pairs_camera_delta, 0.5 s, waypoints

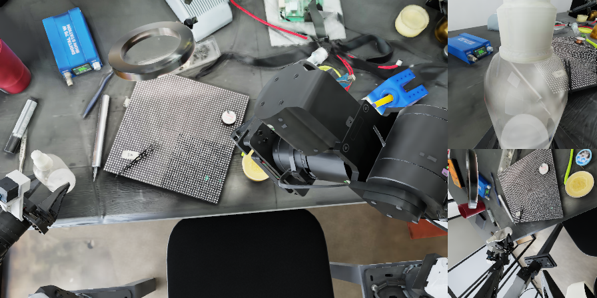R 35 -4 514, -48 -5 87, 66 64 40, 47. L -336 63 766, 52 -70 49, 84 52 -15, 50. Camera 820, 0 -26 -97

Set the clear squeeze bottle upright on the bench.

R: position x=-1 y=+0 z=+2 rotation rx=-0.2 ry=+0.2 rz=+0.2 grip=+1 | L: position x=-19 y=+18 z=+15 rotation rx=+8.7 ry=+4.6 rz=-4.0 grip=-6
